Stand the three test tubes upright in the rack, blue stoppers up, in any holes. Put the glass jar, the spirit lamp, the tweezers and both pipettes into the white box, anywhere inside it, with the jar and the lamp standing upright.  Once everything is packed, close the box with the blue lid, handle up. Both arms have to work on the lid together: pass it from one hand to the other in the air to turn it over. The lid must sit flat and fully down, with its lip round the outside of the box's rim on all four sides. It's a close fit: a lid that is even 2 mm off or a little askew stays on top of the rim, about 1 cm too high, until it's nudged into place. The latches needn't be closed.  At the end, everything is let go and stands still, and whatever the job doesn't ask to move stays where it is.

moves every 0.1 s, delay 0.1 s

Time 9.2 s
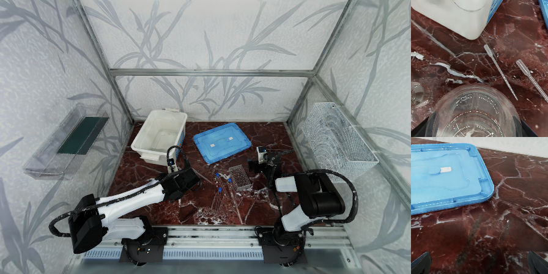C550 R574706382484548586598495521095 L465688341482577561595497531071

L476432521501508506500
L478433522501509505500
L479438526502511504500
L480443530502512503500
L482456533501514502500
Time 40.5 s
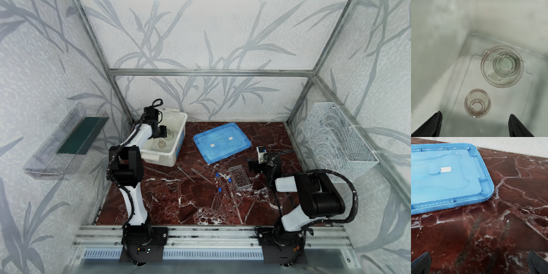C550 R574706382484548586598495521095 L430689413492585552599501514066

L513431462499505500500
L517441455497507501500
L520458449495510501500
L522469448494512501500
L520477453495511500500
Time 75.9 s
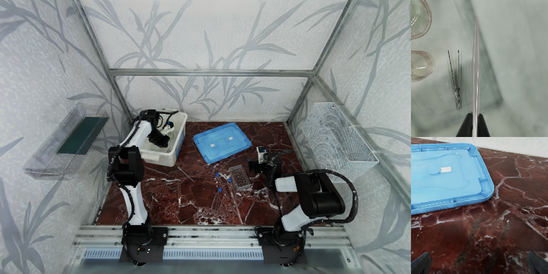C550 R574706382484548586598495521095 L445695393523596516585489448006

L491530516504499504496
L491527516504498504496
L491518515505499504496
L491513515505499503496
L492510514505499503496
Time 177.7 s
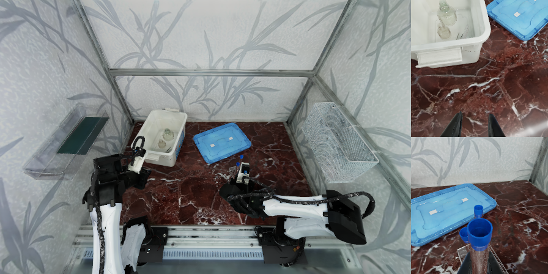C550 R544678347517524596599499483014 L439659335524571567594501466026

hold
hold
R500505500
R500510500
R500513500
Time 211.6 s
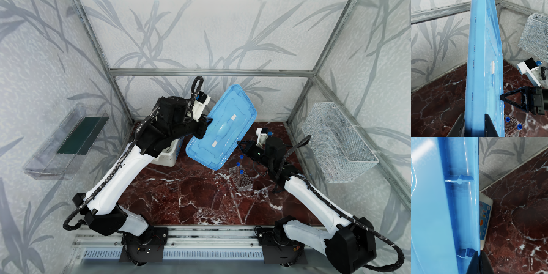C550 R539653370441528576556582513002 L505609363564538567573496432017

L500500499499500499484
L501500499499500499484
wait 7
R501499500500500500524
R500499500500500500524
R501500500500500500516
R501504499 L501497498
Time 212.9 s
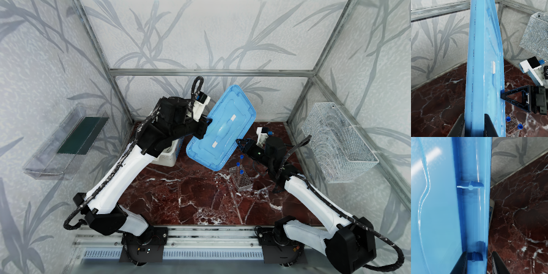C550 R539652370441526576556582515024 L505610364563539567574495433017

R501505499497500499500 L500495497
R501507498497500498500 L500495497
R501506498497500498500 L500495497
R501507498497500498500 L500495497
R501507498497500498500 L500495497
R501507498497500498500 L501495497
R501507498497500498500 L501495497
R501507498497500498500 L500495497
R501506498497500499500 L500495497
R501506498497500499500 L501495497
R501506498497500499500 L501495497
R501506498497500499500 L500495497
R511506487496500498500 L500495497
R521506476495501497500 L500494497
R520506478495501497500 L500494497
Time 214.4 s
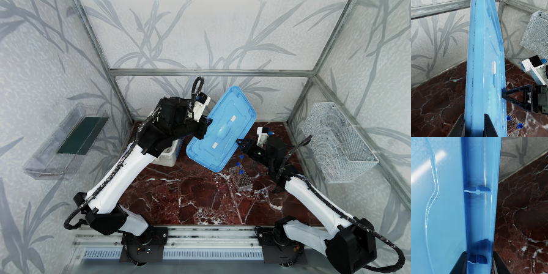C550 R540651369441527576556582515025 L505611364563539567574494433017

R523508477496499494500 L494492505507498505490
R525511478497497491500 L486490515513493510490
R532511477499496486500 L480488520517488516490
R535509477501495482500 L478484521520486518490
R534512479502493478500 L477479517521485520490
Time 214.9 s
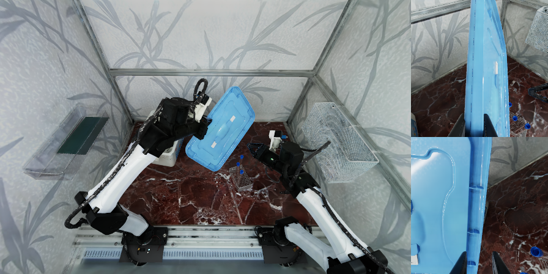C550 R551648360444528578562577517025 L504612365558540571576503435016

R532511481503492477500 L475475514521484521490
R531510480505490476500 L473472512521483521490
R530510479505489476500 L472473511520482522490
R530510479505489476500 L472477510519481523490
R528510479505488477500 L472478510518481524490
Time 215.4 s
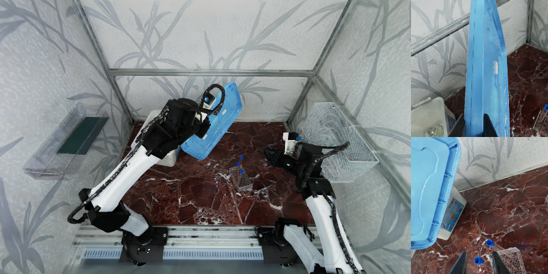C550 R568648356451535580580554525025 L501608368539536585580533449016

R527511480505487478500 L473480511517480524490
R526511480504487479500 L473480513517480524490
R524508479505486480500 L473481515516479524490
R522508479505486481500 L474481518516479523490
R520508480505486483500 L475486522515478523490
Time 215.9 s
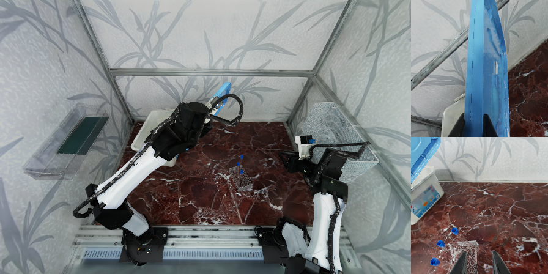C550 R584647351459540582591522534025 L497607371516530594573561468016

R517507480506486484500 L475490524514478523490
R507503484505488489500 L474498528512478524490
R496500489505490494500 L473506531510477525490
R489500492502492500500 L471511533507478525490
R489501494500495503500 L467513535506477524490
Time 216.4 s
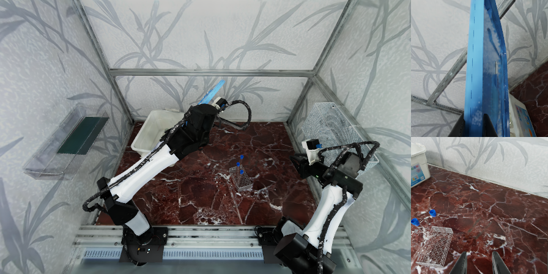C550 R593648348462542583590497543025 L494609380492519598558581489016

R491503494498497506500 L470505526505481518490
R492503495497497507500 L469506523504482516490
R492504495496498508500 L468508522503482516490
R492504495496498508500 L467511522502483516490
R492504495496498508500 L465517523501482517490
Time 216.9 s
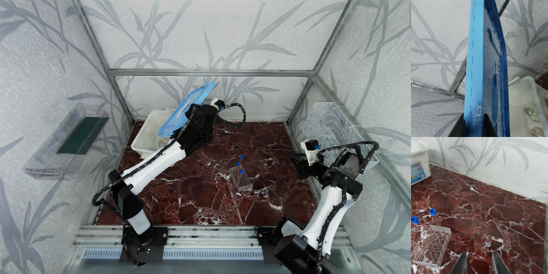C550 R592647347462541583589493545025 L487617391473512595541591500016

R493505495496498509500 L464520523499483517490
R493505495496498509500 L463519521499483516490
R493505495496498509500 L460519520499483515490
R492505495495498509500 L459520518498483515490
R492505495495498509500 L459521517497483514490
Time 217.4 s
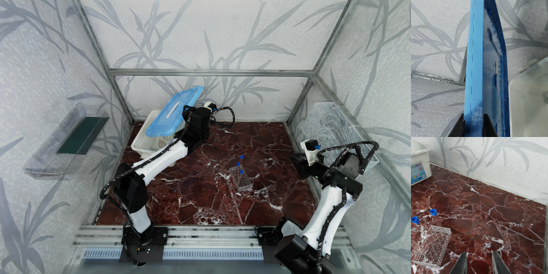C550 R592647347461541583589492545025 L476628400457507590524597504016

R492505495495499509500 L458522515497483514490
R493504495496499508500 L459523513496484513490
R493504495495499508500 L464520509496486512490
R494505496495499509500 L468516507497487510490
R494505496495499509500 L472512504497489509490
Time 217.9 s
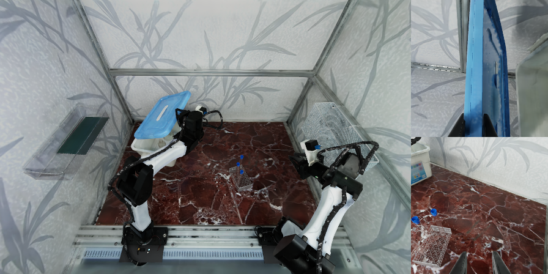C550 R592647347461541583589492545025 L464638407443503582510599503016

R494505495495499508500 L474510503497490508490
R494504495495499508500 L476510502497491507490
R493504495495499508500 L479509502497492506490
R493504495496499508500 L483509501496493506490
R494504495496499508500 L486510500496494505490
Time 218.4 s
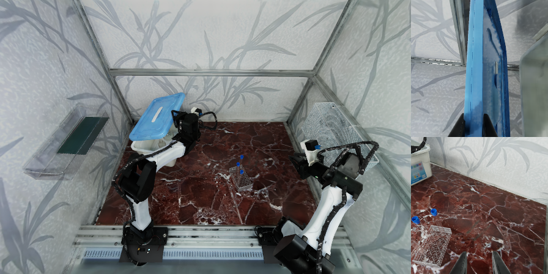C550 R592647347461541583589492545025 L459642409438500579505600503016

R494505496495499509500 L488511499496494505490
R494505496495499509500 L488512499496495504490
R493505495495499509500 L489513500496495504490
R494504495496499508500 L489511500496495504490
R494505495495499508500 L489508500497495504490
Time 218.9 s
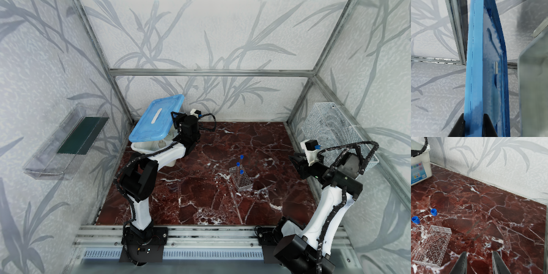C550 R592647347461541583589492545025 L458645409437500578504600503016

R494505496495499509500 L489506499496496504490
R493505495495499509500 L489505499496496504490
R493504495495499508500 L489504499496496504490
R493504495495499508500 L489503499496496503490
R494505495495499509500 L490503499496496503490
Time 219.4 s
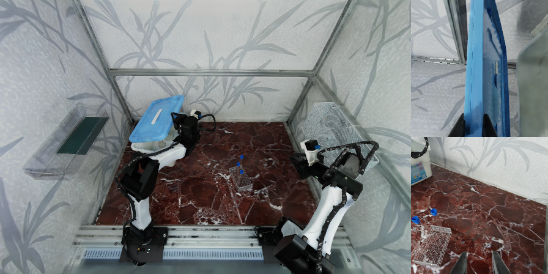C550 R592647347461541583589492545025 L458646409437499578503600503016

R494505495495499509500 L490503499496496503490
R494505495495499509500 L490504499496496503490
R493504495496499508500 L490503499496496503490
R492504495496499508500 L490503499496496503490
R493504496496499507500 L490503499496496503490
R494504496496499507500 L490503499496496503490
R495505496496499508500 L490503499496496503490
R495504496496499507500 L491503499496496503490
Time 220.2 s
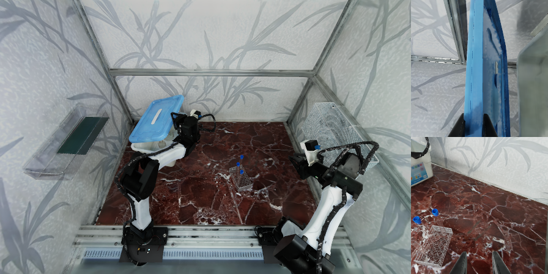C550 R592647347460541582589493546025 L457646409436499577503600503016

R494504496496499507500 L494503499496497503490
R494504496496499507500 L497502500497498503490
R495503496496500506500 L499501500498499502490
R495503496496500507500
R495503496497500506500
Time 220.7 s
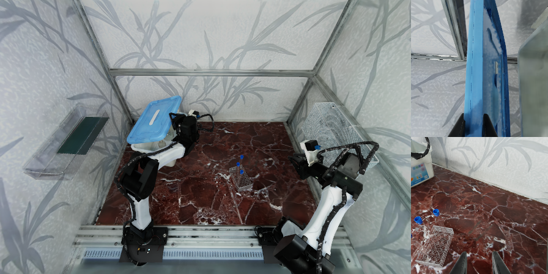C550 R591647347460540582589494546025 L455646409434500575502600501016

R495504497496500506500
R495504497496499507500
R496505497496500507500
R496504497496500507500
R495503496497500506500
R496504497496500507500
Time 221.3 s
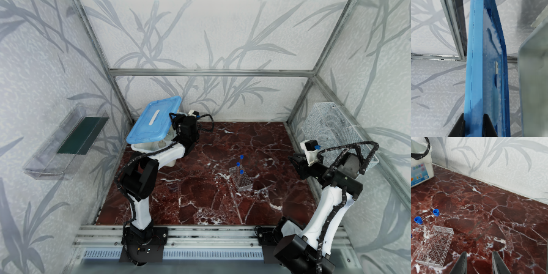C550 R591647347460540582589494546025 L455646409434500575501600501016

R496504497496500507500
R496505497496500507500
R496504497496500507500
R496504497496500507500
R496504497496500507500 L502505501500500502490
R495504497496499506500 L503510501501500503490
R495504497496499506500 L503514501501500504490
R496504497496500506500 L503516499502501503490
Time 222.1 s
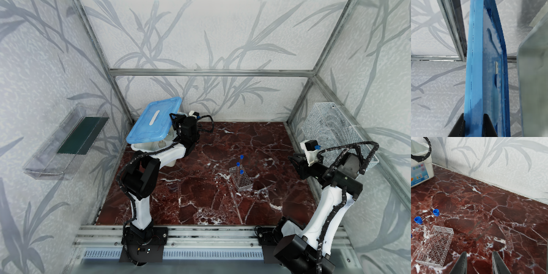C550 R591647347460540582589494546025 L456648409434499575498600499016

R496503496497500506500 L503514498502501502490
R496503496497500506500 L503510497503501501490
R496504497496500506500 L503504497504501500490
R495504497496499506500 L502505498503501499490
R495504497496499507500 L502506498
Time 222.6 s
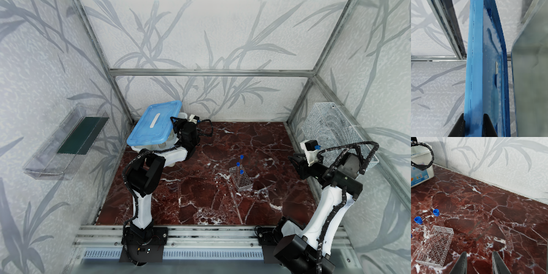C550 R591647347460540582589494546025 L455654409433497574494600499016

R496504496496500506500 L502507498
R495503496497500506500 L503510498
R495503496497500506500 L503512498
R496504497496500506500 L503511498
R496505497496500507500 L503508498
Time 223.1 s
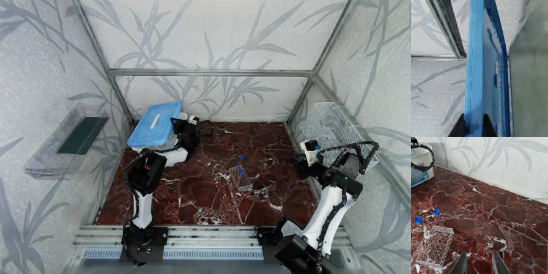C550 R591647347460540582589494546025 L455656409433497574495600500016

R496504497496500507500 L503505498
R496504497496500507500 L503503498
R496504497496500507500 L502503498
R496504497496500507500 L502503499
R496504497496500506500 L503503499
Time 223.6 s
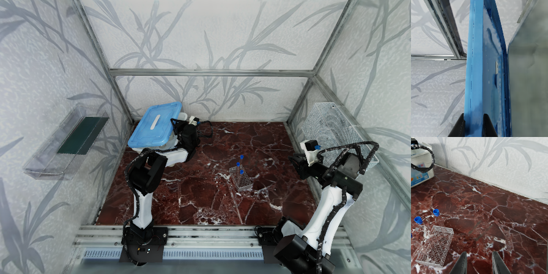C550 R591647347460541582589494546025 L455657409433497574495600500016

R496504497496500506500 L503503499
R496504497496500506500 L503503499
R496504497496500506500 L503503499
R496504497496500506500 L504503499
R496503497497500506500 L503503499
R496503497497500506500 L502503499
R496503497497500506500 L502503499
R496503497497500505500 L502503499
R496503497497499505500 L502503499
R496503497497499505500 L502502499
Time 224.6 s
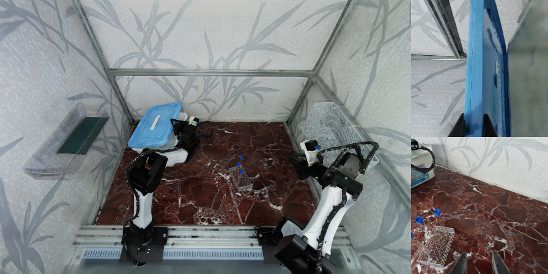C550 R591647347460541582589495546025 L455657409433497574495600500016

R497503497497500505500 L502501500
R496501497498499505500
R496501497498499505500
R496502497498499504500 L501501500501501500514
R496501498498499504500
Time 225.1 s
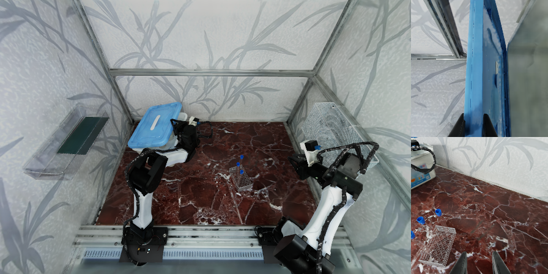C550 R591647346459541582589496546025 L455657409433496574495600500016

R496501498498499504500
R496501498498500504500 L502503500500501500495
R497501498498500504500 L502503500499501501495
R498501498498500504500 L502503501499501501495
R498502498498500504500 L501503501499501500495
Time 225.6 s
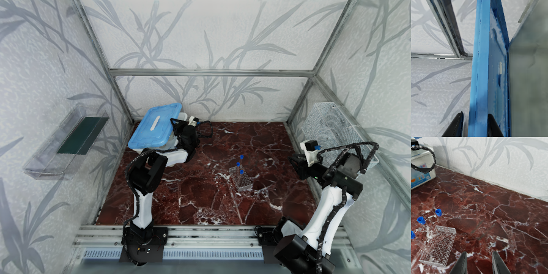C550 R591647346459541582589496546025 L455657409432496574495600502024

R497502498498500504500 L502503501
R497501498498499504500 L502503501
R497502498498500504500 L502503501
R497502498498500504500 L502503501
R497501498498499504500 L502503501
R498502498498500504500 L503507500
